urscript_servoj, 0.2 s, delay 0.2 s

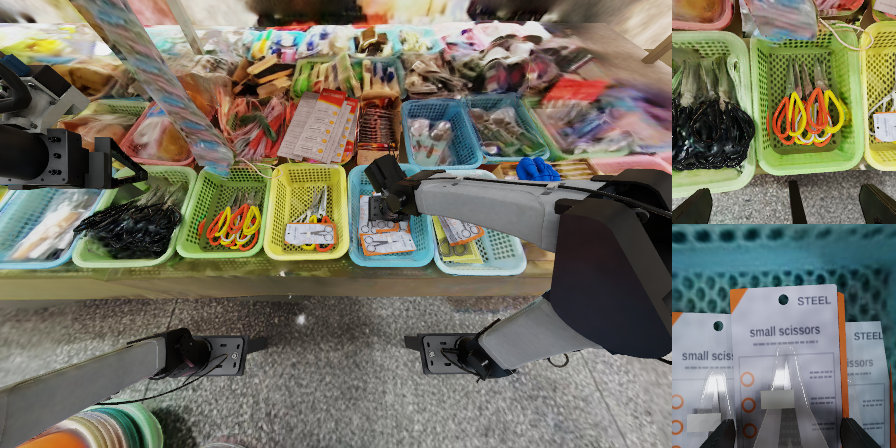R joints 29 106 65 -30 17 29, 366 -160 54, 41 -10 -91, -6 -100 8, 64. L joints 13 78 99 -85 7 12, 277 353 328, 47 -2 -88, -2 -100 2, 92. Camera 54 -11 575, 46 0 -89, -1 -100 -1
servoj([0.5106, 1.8531, 1.1287, -0.5177, 0.2907, 0.5083]) # right
rq_move(79) # right
servoj([0.2297, 1.3566, 1.7341, -1.4775, 0.1252, 0.2109]) # left
rq_move(0) # left

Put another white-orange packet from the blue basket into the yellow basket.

servoj([0.5149, 1.7111, 1.0984, -0.5175, 0.3067, 0.5061]) # right
rq_move(99) # right
